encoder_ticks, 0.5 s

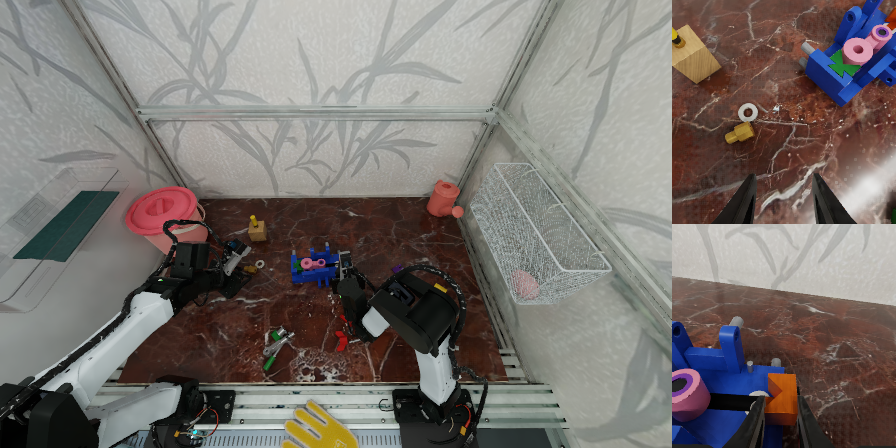R joints 42 115 32 67 34 5, 379 -87 60, 97 12 -23, 14 -99 7, 23. L joints -8 69 44 -26 17 21, 308 211 126, 55 -38 -75, -57 -82 0, 36. Camera -53 -57 797, 64 0 -77, 0 -100 0
2529,3361,2413,2808,2435,2106,23,1951,2834,2544,1749,2241,2286,36

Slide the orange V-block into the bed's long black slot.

2526,3358,2405,2808,2458,2101,13,1951,2834,2544,1749,2241,2286,37
